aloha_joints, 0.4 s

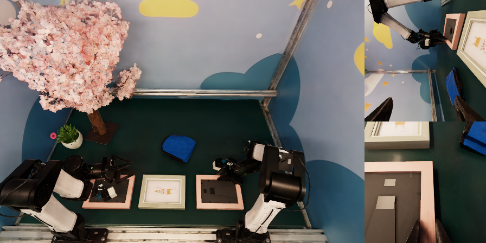R joints -13 100 48 -50 -43 -105, 244 -244 31, 0 70 -71, 100 -3 -3, 21. L joints -2 94 11 89 82 84, 219 132 155, 11 -99 0, -1 0 -100, 83. Camera -130 -75 868, 64 0 -77, 1 -100 0
[-0.031, 1.641, 0.192, 1.558, 1.432, 1.460, 0.89, -0.227, 1.749, 0.840, -0.875, -0.749, -1.831, 0.22]

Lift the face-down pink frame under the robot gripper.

[-0.031, 1.641, 0.192, 1.558, 1.432, 1.460, 0.90, -0.217, 1.659, 0.903, -0.989, -0.711, -1.819, 0.00]
